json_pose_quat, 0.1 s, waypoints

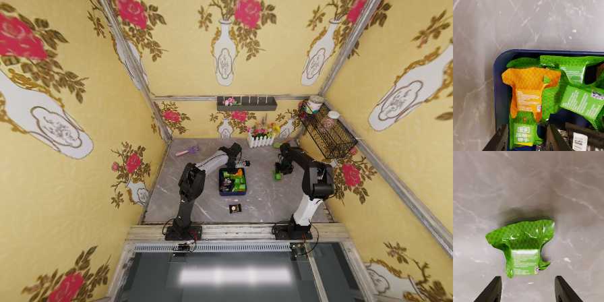R 351 -313 57, 1 -1 -100, -7 -100 1, 48. L 358 10 87, 14 -23 -96, -99 -6 -13, 40. Camera -130 55 882, 64 1 -77, 0 -100 -1
{"right": {"position": [0.351, -0.313, 0.057], "rotation": [0.006, 0.999, -0.036, 0.008], "gripper": 0.048}, "left": {"position": [0.358, 0.010, 0.087], "rotation": [0.034, 0.715, -0.686, 0.130], "gripper": 0.040}}

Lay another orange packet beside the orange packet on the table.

{"right": {"position": [0.350, -0.313, 0.088], "rotation": [0.003, 0.999, -0.033, 0.018], "gripper": 0.049}, "left": {"position": [0.364, 0.006, 0.086], "rotation": [0.027, 0.717, -0.683, 0.138]}}
